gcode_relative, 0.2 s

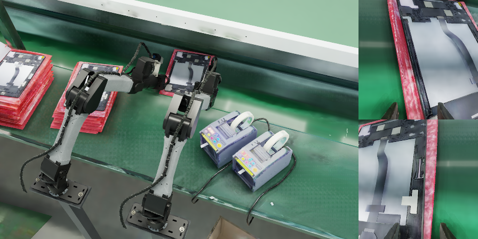R 611 -160 16, 73 31 -61, 18 -95 -26, 43. L 598 15 22, 74 -27 -61, -13 -96 26, 43. Camera -379 -421 1203, 55 21 -81, 33 -94 -1

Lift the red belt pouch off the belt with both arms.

T1 G91 G1 X-1.4 Y0.6 Z-1.0 A0.1 B0.2 C0.3 S43.7
T2 G91 G1 X-0.1 Y0.6 Z-0.5 A0.0 B0.0 C0.0 S43.7
